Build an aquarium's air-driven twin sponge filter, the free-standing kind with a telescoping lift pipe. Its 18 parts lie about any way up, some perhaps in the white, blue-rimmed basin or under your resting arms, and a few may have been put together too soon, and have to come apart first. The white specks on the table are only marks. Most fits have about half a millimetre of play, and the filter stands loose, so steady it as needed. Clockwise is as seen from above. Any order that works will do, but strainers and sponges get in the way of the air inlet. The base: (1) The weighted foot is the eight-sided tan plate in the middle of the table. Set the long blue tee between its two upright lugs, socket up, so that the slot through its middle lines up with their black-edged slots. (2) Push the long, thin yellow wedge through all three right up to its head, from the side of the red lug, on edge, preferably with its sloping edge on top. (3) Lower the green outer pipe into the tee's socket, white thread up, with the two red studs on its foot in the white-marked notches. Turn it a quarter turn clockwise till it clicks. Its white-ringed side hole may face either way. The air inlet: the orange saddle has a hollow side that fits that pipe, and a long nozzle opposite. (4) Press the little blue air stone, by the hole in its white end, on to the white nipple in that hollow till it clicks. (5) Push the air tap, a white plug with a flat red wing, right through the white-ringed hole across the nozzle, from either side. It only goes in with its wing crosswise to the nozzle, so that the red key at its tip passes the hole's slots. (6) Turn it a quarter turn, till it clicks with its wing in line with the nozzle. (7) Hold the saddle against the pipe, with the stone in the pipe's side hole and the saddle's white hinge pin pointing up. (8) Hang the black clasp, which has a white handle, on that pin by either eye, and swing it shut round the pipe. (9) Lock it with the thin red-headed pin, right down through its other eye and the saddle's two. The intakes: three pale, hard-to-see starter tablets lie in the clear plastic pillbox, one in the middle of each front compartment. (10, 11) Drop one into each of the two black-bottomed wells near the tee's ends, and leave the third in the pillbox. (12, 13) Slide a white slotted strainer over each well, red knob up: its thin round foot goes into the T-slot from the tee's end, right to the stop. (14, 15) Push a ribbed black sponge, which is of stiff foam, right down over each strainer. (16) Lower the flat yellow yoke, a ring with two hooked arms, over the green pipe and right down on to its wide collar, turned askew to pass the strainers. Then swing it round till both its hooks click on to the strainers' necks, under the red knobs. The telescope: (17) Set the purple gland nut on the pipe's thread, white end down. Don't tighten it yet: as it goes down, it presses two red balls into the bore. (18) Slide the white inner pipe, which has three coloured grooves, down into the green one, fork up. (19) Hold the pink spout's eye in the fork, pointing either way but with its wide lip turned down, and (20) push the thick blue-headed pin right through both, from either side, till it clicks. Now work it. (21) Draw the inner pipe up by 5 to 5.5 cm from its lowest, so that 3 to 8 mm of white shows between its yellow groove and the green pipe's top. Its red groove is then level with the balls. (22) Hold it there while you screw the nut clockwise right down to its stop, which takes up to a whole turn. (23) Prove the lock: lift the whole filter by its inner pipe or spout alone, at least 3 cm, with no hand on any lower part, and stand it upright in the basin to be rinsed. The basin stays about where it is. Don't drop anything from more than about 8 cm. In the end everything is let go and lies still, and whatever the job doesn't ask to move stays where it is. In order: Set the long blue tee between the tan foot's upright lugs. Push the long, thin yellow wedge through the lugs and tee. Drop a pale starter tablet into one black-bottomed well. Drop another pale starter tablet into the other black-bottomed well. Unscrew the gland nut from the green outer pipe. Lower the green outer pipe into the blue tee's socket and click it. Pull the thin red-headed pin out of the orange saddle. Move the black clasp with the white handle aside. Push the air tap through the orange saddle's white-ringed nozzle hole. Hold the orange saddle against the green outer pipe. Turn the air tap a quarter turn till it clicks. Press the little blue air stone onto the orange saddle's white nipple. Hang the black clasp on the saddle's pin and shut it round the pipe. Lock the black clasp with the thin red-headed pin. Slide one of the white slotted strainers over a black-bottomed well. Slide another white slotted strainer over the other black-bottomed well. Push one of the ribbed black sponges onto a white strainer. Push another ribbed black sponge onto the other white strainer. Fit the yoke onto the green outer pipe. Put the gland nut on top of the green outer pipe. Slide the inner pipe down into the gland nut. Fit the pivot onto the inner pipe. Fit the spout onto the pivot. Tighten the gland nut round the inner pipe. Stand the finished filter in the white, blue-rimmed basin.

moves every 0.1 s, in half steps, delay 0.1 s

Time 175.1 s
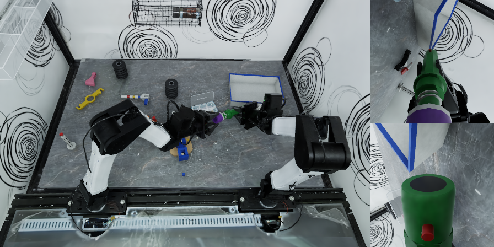C558 R556695391447556564514580442026 L537686376583524551496413548039

L474492484
L466492481
L463508475494498513490
L466526472486500528490
L471536469480502541490
